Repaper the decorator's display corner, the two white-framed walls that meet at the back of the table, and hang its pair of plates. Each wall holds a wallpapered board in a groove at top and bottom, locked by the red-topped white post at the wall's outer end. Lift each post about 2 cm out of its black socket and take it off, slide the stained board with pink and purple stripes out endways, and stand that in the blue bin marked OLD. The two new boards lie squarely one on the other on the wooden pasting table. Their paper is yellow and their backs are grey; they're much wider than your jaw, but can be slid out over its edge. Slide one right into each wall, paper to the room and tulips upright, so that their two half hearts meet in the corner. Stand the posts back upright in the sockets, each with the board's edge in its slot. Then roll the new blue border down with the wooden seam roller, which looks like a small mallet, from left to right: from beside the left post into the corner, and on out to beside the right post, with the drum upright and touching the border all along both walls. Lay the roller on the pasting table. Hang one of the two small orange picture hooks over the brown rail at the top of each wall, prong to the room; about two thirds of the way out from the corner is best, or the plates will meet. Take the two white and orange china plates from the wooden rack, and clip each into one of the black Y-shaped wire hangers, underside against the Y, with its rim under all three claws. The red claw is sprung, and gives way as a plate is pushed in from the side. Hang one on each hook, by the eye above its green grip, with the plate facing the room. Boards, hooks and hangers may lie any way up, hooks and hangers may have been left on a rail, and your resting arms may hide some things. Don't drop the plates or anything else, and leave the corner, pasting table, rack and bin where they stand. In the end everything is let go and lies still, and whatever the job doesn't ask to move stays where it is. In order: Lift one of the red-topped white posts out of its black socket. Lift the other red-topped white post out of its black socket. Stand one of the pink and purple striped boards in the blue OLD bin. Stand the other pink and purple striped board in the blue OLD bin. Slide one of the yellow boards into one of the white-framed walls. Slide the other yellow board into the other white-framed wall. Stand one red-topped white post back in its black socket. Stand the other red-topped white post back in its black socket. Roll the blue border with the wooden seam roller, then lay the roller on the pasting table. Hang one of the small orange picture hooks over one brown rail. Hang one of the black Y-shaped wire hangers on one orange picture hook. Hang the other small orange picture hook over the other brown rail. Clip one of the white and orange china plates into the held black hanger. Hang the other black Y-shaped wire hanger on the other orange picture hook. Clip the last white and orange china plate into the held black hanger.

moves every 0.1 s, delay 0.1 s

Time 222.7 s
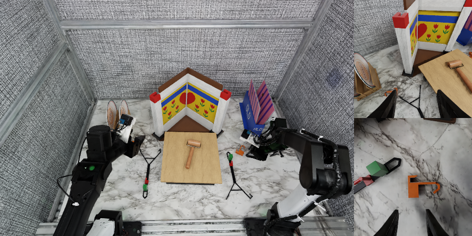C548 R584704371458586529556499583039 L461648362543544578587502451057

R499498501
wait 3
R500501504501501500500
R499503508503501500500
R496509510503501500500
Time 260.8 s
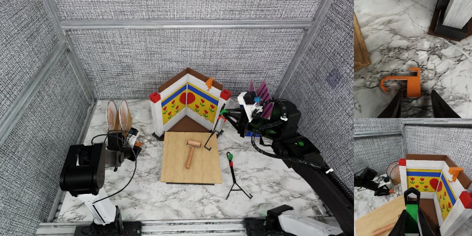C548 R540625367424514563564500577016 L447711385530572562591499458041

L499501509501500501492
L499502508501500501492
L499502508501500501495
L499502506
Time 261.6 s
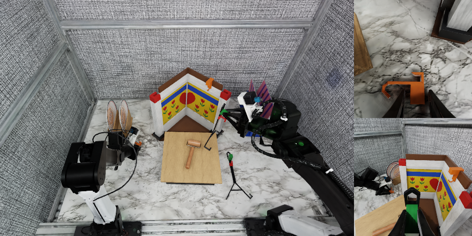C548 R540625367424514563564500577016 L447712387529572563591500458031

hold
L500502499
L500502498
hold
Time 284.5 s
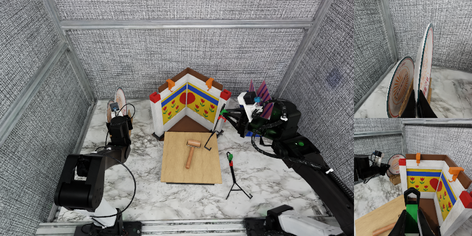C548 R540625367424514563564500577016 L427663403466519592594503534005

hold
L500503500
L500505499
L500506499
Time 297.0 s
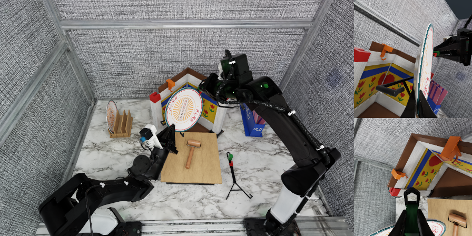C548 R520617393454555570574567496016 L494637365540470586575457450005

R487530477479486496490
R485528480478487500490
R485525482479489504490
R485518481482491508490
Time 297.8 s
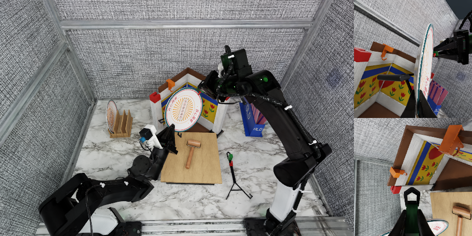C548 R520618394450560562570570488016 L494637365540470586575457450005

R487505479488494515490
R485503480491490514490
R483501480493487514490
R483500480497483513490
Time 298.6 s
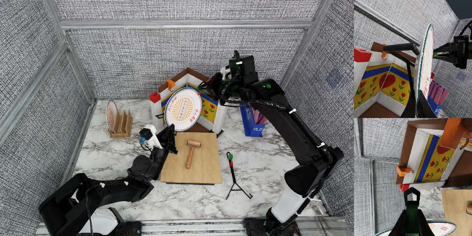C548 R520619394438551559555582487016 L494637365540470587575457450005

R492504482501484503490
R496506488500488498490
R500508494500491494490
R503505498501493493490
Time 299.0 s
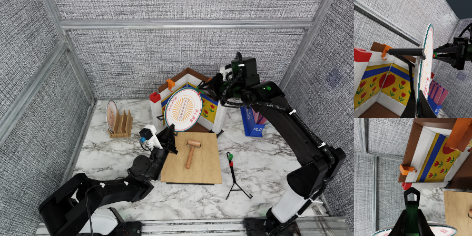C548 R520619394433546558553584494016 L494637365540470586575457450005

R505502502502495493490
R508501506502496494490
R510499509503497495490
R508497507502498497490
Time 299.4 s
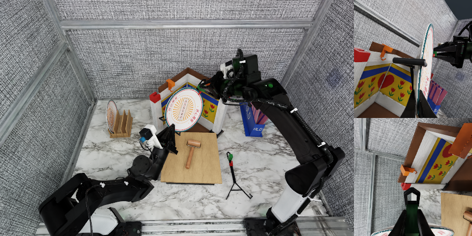C548 R521617395434547558557582499016 L494637364541469586575457449005

R504495504502498499490
R501498502
R501500502
R501501502
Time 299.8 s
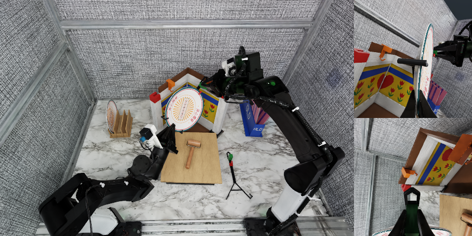C548 R522615396434547559558581501016 L494636365541469586574457449005

R501501502
R501501502
R501501502
R501501502
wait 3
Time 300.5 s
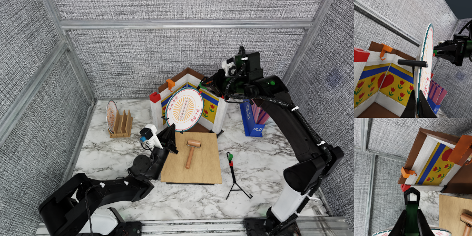C548 R522616396434547559559581501016 L494637365541470586575457449005

hold
hold
L499500500500500500521
L499500500500500500521
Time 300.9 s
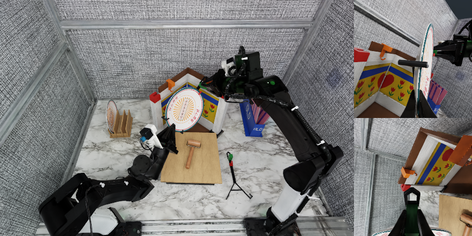C548 R522616396433547558559581502016 L494637365541470586575457450007

R500498500 L500500500500500500515
R499491505503502503490 L505507499
R499488507504502504490 L506511499498502503500
R499487507504502504490 L506511499498502503500
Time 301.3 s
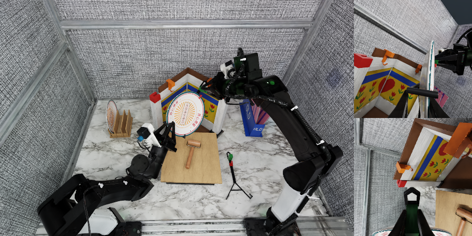C548 R522619394433551554561579500016 L492634365537466587575456451024

R499488507504502503490 L505510500498502503500
R499490505504502503490 L504510500498501503500
R500492504503502502490 L504509500498501503500
R501495503 L504508499498501503500
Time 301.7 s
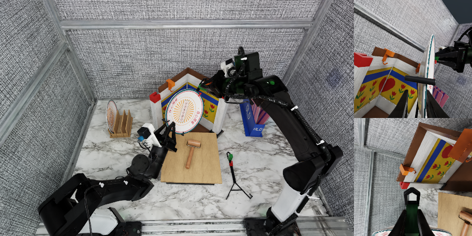C548 R522617395432548556559581502016 L492635365537467587575456451024

R502499501 L499515497497500504500
L494521494495498506500
L490521488496497505500
R502501499 L487514482498497503500
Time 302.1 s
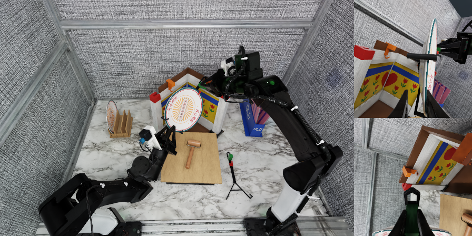C548 R521616396432546557558581503016 L493640364540472587577458452024

R503496501505502497490 L483516483497496504500
R505491502510504496490 L482519486496496505500
R509491507514509491490 L476523496494494507506
R512492509517512487490 L471528504493492509506
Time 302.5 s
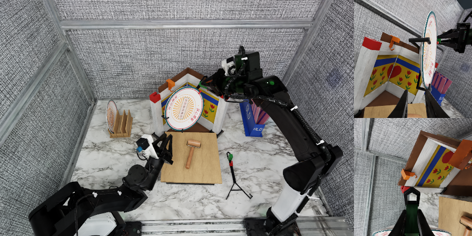C548 R523616398435546561560580503016 L489646358541477589579460454026

R511490507517513486490 L465528512492490509500
R511490506517514486490 L462527515492489509500
R511490505515513488490 L467523514493491508500
R509495506513514487490 L467520513494491508500
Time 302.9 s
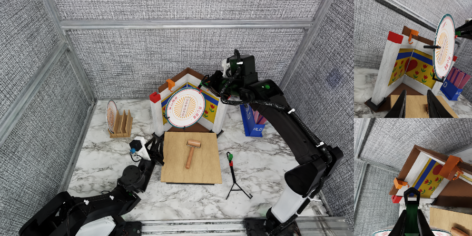C548 R524618400449546572570571504016 L478654361531488594587465466030

R507498507511514486490 L466519513494491508500
R506500507510514487490 L466517512495491507500
R506501508509514486490 L466517512496491506500
R506503509509515486490 L466518513496491507500
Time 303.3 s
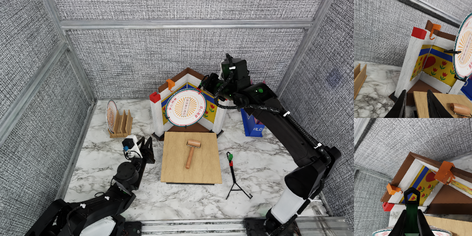C548 R524619401462545580578563502016 L466660366521496598593470479030

R505504509509515486490 L466517514496490507500
R504503510509515485490 L465508516499490506500
R504503511509516485490 L464500517502489506500
R505501510508516485490 L466494517504490505500
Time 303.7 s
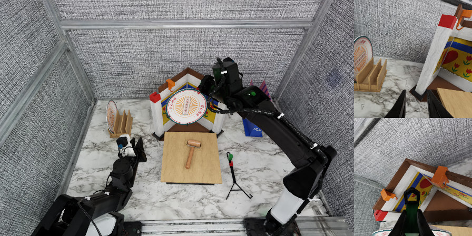C548 R523619402476543587584555497016 L454669371508505600597477493030

R505500510508516485490 L467493518504490506500
R506498509509516485490 L467493519504490506500
R507497507509516485490 L465495520503489507500
R507499507509516484490 L464499519502489507500
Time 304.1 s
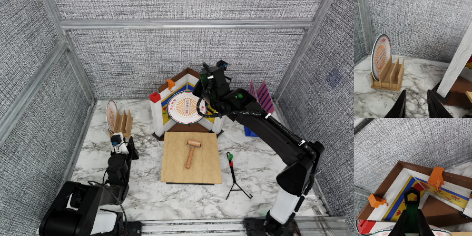C548 R522623404491542590589544489016 L442674375495511599599484507030

R506501508508516483490 L464500519502489508500
R507502508508516483490 L464501519501489508500
R508505507507517481490 L464501519501488508500
R509508506507517480490 L463501519501488508500
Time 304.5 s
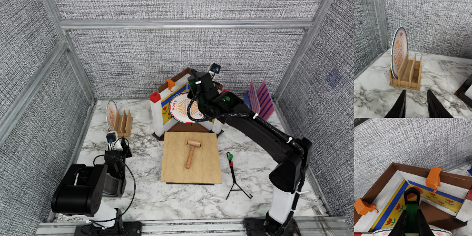C548 R521626405503538592592535482016 L431680379484516597598492518030

R510507505506516481490 L466501516501489507500
R514515504503518478490 L468502515500489505500
R517522502501519475490 L469503516501490504500
R520527501499520474490 L475501518501492503500
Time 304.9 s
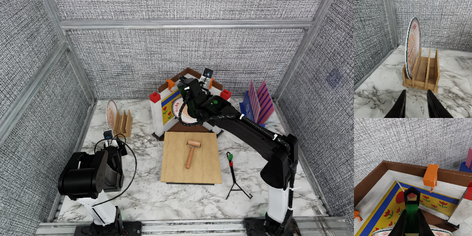C548 R521633408520533592593522472016 L421686384473521594596500527030

R522530497496519474490 L481502517501494502500
R521521495496516478490 L488496512502496501500
R523512496497514481490 L490494510503496501500
R524505497498513483490 L490494508503497500500
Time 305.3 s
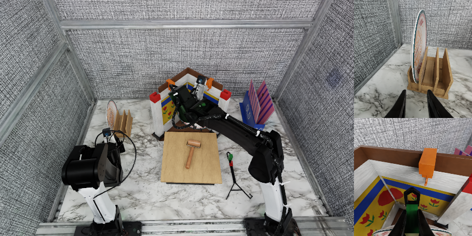C548 R523643410535533588592507460016 L417689389470522593595502530030

R523501497499511484490 L491495507502497500500
R522500498499509486490 L492490506504497500500
R520499498499508486490 L493486506506497501500
R520498500499507487490 L493484506507497501500
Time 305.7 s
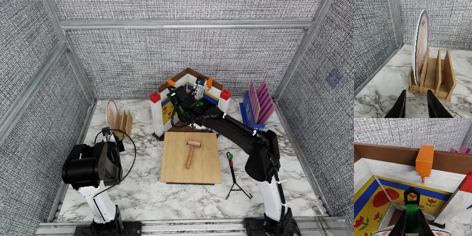C548 R524644410539533586590505457016 L416689390469522593595502531030

R520498500499507487490 L494483506507497501500
R517500501499506489490 L494484505506497500500
R513502501498504491490 L494486505506497500500
R510505502498503493490 L494487504505498500500
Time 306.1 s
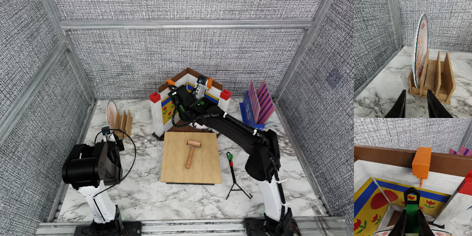C548 R525644411540533586590505456016 L416688390469521593595502531030

R509505501498503493490 L494487504505498500500
R509505501498503493490 L494487504505497500500
R510504500498503492490 L494487504505497500500
R510504500498503492490 L495488503505497500500
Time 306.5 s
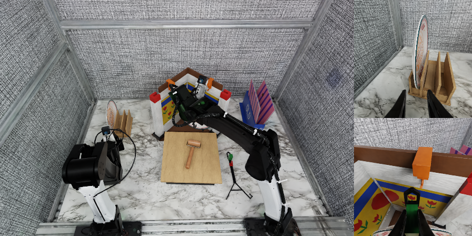C548 R525644411539533586590506457016 L416687391469520593595502531030

R511504499498503491490 L496491501504498500500
R511504499498504491490 L496495500
R510504499498504491490 L497497500
R509504498498503491490
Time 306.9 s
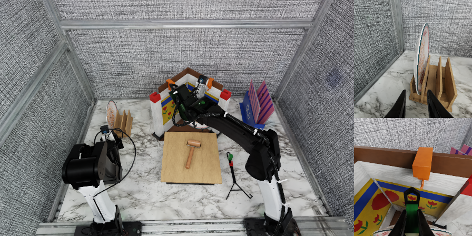C548 R525645412539533586590506456016 L415685391467516593594502533030

R508501498498503493490
R506497498500502495490
R504496498
R502496499
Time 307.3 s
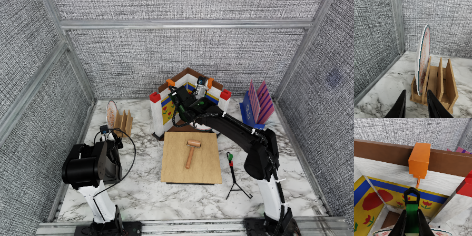C548 R527646411543532584589499454016 L415684391467516593594501533030

R501497500
R499498500
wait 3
R500498501
R500498502
R502498504501499502490
R503497506
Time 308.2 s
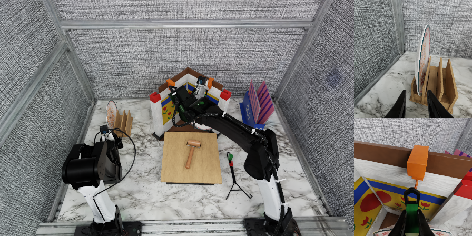C548 R527646411544531584589498454016 L415684391467516593594501533030

R505498508
R506499507
R503501505
R502502504499498502490
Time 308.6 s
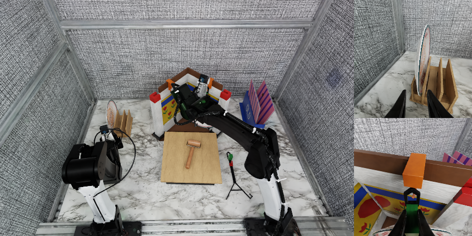C548 R529645414545530584588499453016 L415684391467516593594501533030

R502503503499497502490
R502504502498498502490
R503505501498498502490
R501501500499498502490
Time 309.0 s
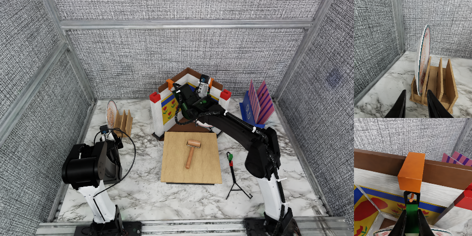C548 R531646415546530583588498452016 L415684391467516593594501533030

R499501499499497502490
R498500499499497503490
R498499499499497503490
R498497499499497503490
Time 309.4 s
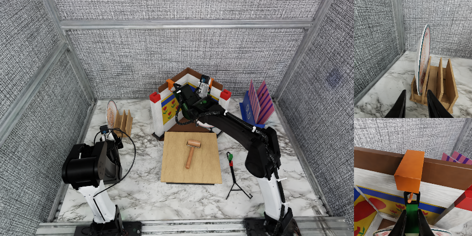C548 R532647415547530583588497452016 L415684391467516593594501533030

R498497499499497503490
R498497499500498503490
R499496499500498503490
R500495499
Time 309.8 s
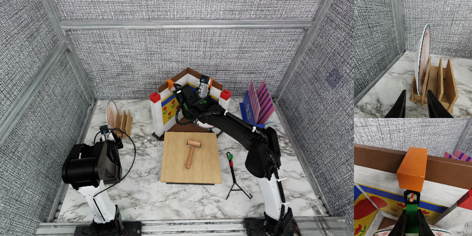C548 R531648415545531584588497453016 L415684391467516593594501533030

R501495499
R501495499
hold
hold
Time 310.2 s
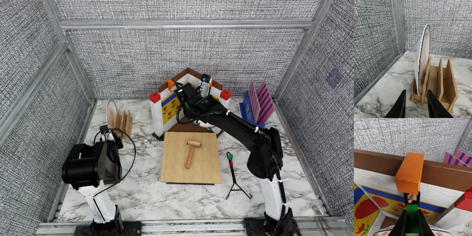C548 R531646415544532584589499454016 L415684391467516593594501533030

R499502500
R499502500
R499502500
R500502500
R500502500
R500502500
R499502500
R499502500
R500502500
R500502500
R500502500
R500502500
R499503501
R499503501501501500490
R499506502
R500508503501501501490
R500510503
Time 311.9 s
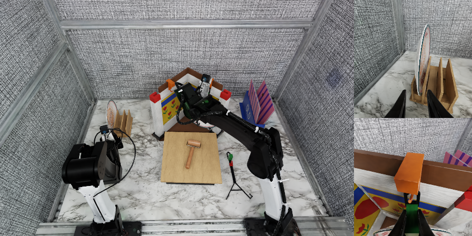C548 R531646415544532584589500454016 L415684391467516593594501533030

R500510503
R500508503
R500508503
R501507503
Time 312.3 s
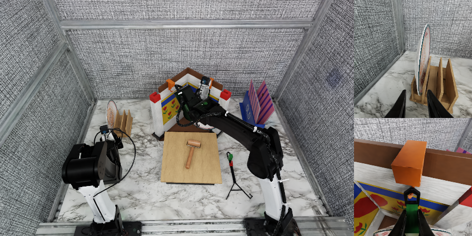C548 R531649415544532584589499454016 L415684391467516593594501533030

R501506503
R501506502
R501506500499501500490
R501506499
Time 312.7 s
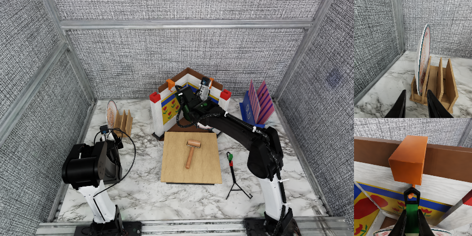C548 R531650416544531584589501454016 L415685391467516593594501533030

R501506499
R501506499
R501506499
R501506499
